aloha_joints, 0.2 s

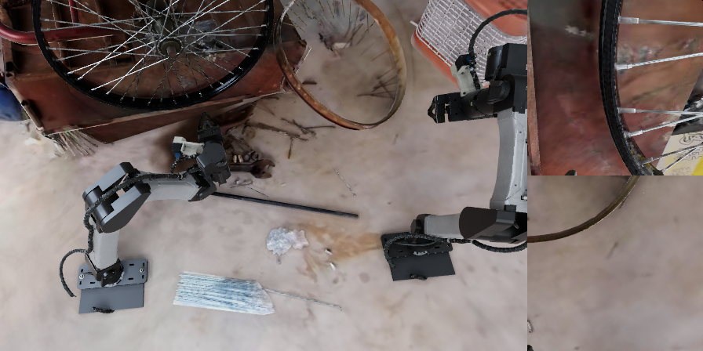R joints -13 76 98 -85 -6 -12, 266 -492 308, 46 0 -89, 2 -100 1, 93. L joints -57 119 64 55 -68 -89, 389 138 180, 98 19 -1, 1 -3 100, 41. Camera -176 3 1029, 40 -2 -92, -10 -100 -2
[-0.993, 2.079, 1.110, 0.957, -1.187, -1.556, 0.44, -0.220, 1.326, 1.706, -1.482, -0.099, -0.217, 1.00]

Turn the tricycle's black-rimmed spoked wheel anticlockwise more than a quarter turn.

[-0.988, 2.048, 1.066, 0.944, -1.236, -1.611, 0.45, -0.220, 1.326, 1.706, -1.482, -0.099, -0.217, 1.00]
